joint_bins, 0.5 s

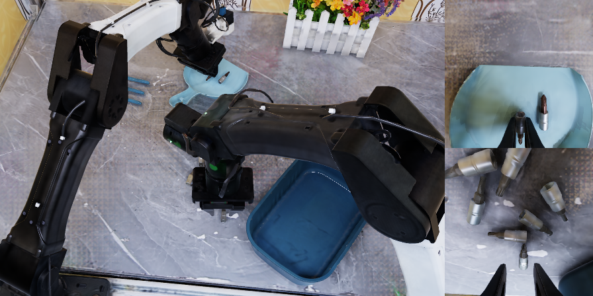R joints 59 121 86 -58 -7 53, 179 28 30, -12 1 -99, 9 -100 -2, 29. L joints -20 148 129 -53 12 10, 522 85 22, 20 -28 -94, -52 -84 14, 10. Camera -118 -4 726, 52 5 -85, 9 -100 -1

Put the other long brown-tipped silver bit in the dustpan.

128 129 129 128 128 128 79 128 128 129 128 129 128 0
